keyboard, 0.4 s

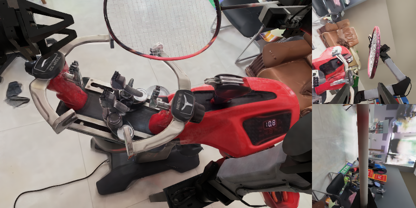R 353 236 454, -38 22 90, -10 -97 20, 7. L -125 271 297, 91 -1 40, 13 -94 -31, 46. Camera 1479, 15 87 47, 99 -17 0

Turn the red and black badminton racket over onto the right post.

R> a1 r1 x7 L> d16 f1 w6 e1 x1
